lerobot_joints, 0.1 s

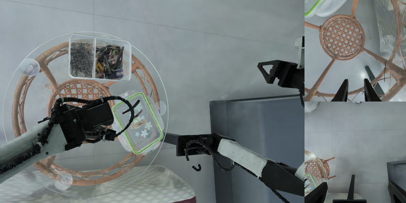R joints -13 77 99 -84 -6 -11, 274 -445 413, 47 0 -88, 0 -100 0, 94. L joints -68 94 59 -45 12 36, 87 94 161, -12 -24 -96, -96 27 5, 25. Camera 142 202 898, 3 -44 -90, 1 -90 44
{"right_j1.pos": -13.0, "right_j2.pos": 77.1, "right_j3.pos": 98.9, "right_j4.pos": -84.5, "right_j5.pos": -6.2, "right_j6.pos": -11.4, "right_grip.pos": 100, "left_j1.pos": -68.1, "left_j2.pos": 94.2, "left_j3.pos": 58.9, "left_j4.pos": -44.5, "left_j5.pos": 11.6, "left_j6.pos": 36.0, "left_grip.pos": 27}

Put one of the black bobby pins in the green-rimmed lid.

{"right_j1.pos": -13.0, "right_j2.pos": 77.1, "right_j3.pos": 98.9, "right_j4.pos": -84.5, "right_j5.pos": -6.2, "right_j6.pos": -11.4, "right_grip.pos": 100, "left_j1.pos": -62.0, "left_j2.pos": 84.0, "left_j3.pos": 47.6, "left_j4.pos": -43.8, "left_j5.pos": 18.8, "left_j6.pos": 60.5, "left_grip.pos": 28}
